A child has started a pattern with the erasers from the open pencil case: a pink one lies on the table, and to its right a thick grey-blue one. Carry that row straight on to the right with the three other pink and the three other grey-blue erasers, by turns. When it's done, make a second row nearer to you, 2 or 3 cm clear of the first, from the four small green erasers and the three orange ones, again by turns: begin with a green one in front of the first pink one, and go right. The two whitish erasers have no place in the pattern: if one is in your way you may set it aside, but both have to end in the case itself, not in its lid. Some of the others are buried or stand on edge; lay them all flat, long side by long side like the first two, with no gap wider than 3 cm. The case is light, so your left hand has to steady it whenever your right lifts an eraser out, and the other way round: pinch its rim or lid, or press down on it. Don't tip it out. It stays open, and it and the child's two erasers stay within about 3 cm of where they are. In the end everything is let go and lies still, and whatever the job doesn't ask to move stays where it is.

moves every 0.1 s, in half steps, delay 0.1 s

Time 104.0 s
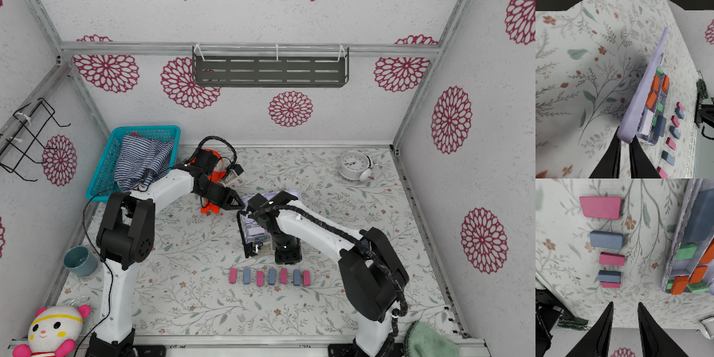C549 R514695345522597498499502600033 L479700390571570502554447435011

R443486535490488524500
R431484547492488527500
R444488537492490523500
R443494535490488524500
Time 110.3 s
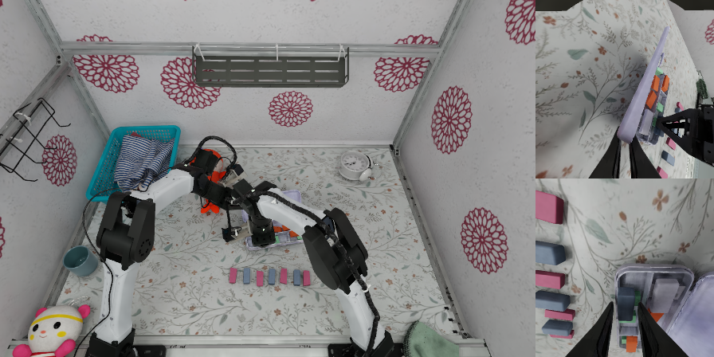C549 R495707363501600500484500599033 L480700391571570502554447435011

R498500496
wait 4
R499500498498500501477
R499500498498500501477
R499500498498500501487
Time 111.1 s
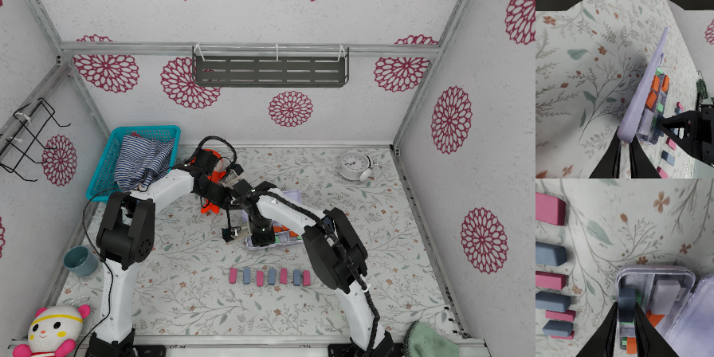C549 R494707362501600500484500599016 L480700391571570502554447435011

R499498498500500500494
R499498498500500500494
R499498498500500500494
R497480503501500502490
R494462507504500505490
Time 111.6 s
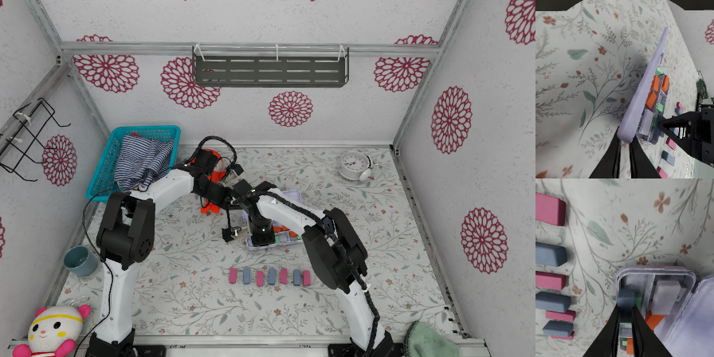C549 R494707362501600500484500599015 L480700391571570502554447435011

R494442507504500505504
R492424508507502506500
R510414493504522505500
R532412478503540503490
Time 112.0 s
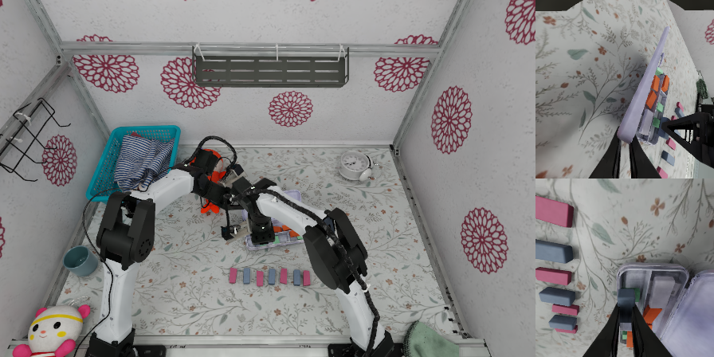C549 R494703362501600499485501599015 L480700391571570502554447435011

R553424462501564502490
R568440456503580501504
R577462456503592501500
R576474459503596501500
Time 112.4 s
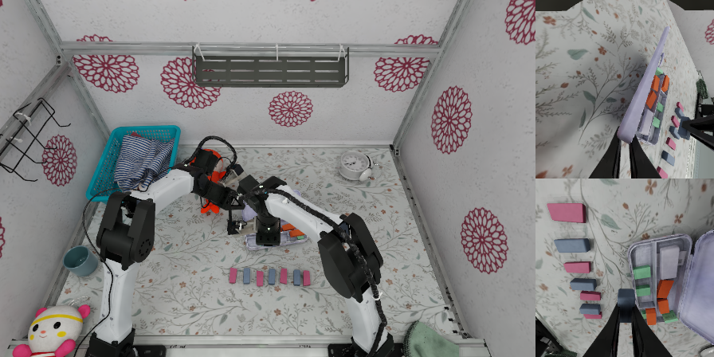C549 R503697355503600496516503599015 L480700391571570502554447435011

R568476467508598503490
R563474473510598504490
R562474476513598505504
R564476477513600505500
